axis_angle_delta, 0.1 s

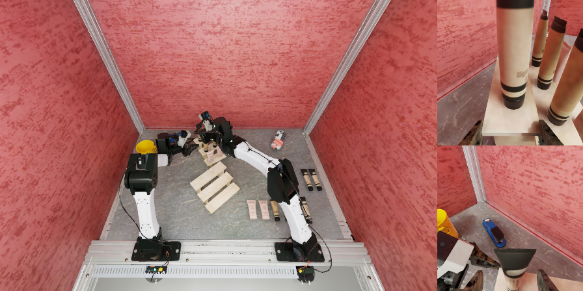R 521 134 239, 68 65 -32, 69 -72 0, 50. L 525 179 118, 54 -81 -20, -83 -55 -1, 51. Camera -120 50 894, 63 -1 -78, 0 -100 1

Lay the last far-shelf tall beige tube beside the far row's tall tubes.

right position: 1.4 0.9 -2.0; rotation: -0.47 0.75 -0.46 2.0; gripper: 5.2
left position: 0.0 0.0 0.0; rotation: -0.54 0.69 -0.48 0.1; gripper: 4.3
